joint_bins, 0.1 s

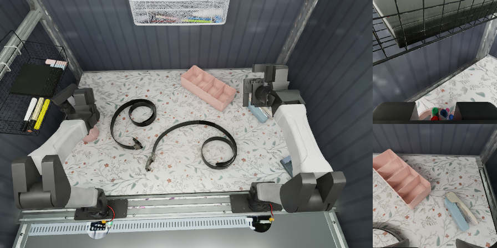R joints 0 73 72 -41 1 -1, 338 -311 221, 74 -2 -67, -1 -100 1, 73. L joints 0 80 51 -7 -50 -26, 352 426 151, 51 77 -38, 82 -57 -6, 12. Camera -155 -23 860, 53 -2 -85, -4 -100 0

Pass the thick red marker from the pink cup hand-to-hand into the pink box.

128 128 128 128 128 128 250 126 125 129 129 124 131 0
